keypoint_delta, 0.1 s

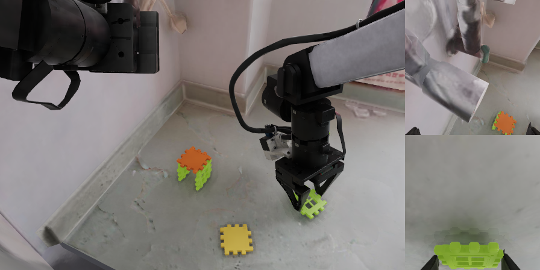R 184 466 307, 15 97 -21, 84 -1 54, 54. L -118 180 346, 4 55 84, 100 1 -6, 92. Camera 494, -2 70 71, 100 2 0

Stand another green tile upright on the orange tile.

R488467487483507538468508540 L500500500500500500500500500
